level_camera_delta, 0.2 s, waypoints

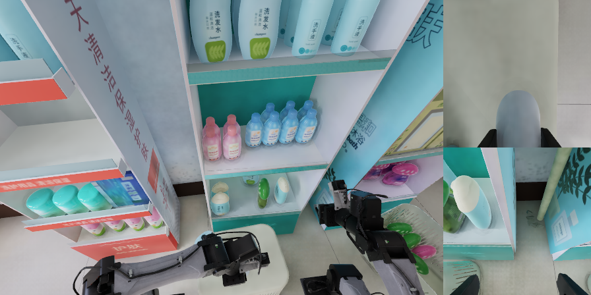R 359 682 334, -7 67 74, 100 0 9, 73. L 32 764 149, 28 96 3, 12 0 -99, 39. Camera 884, -2 73 68, 100 3 0

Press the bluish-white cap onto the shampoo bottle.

R500500500500500500501 L454436518499478503461
